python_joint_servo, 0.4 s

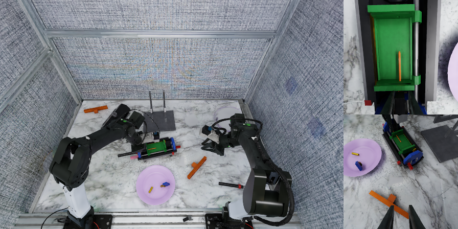R joints -6 85 65 -62 -48 -78, 288 -210 170, 19 73 -66, 97 -25 0, 22. L joints -28 108 79 -49 14 48, 331 84 70, 8 -31 -95, -98 -21 -1, 18. Camera -126 -51 887, 65 -1 -76, -1 -100 1
right.servo_j([-0.104, 1.482, 1.143, -1.078, -0.844, -1.357])
right.gripper.move(0.022)
left.servo_j([-0.489, 1.891, 1.382, -0.852, 0.237, 0.842])
left.gripper.move(0.018)

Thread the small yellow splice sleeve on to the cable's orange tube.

left.servo_j([-0.478, 1.833, 1.463, -0.996, 0.237, 0.824])
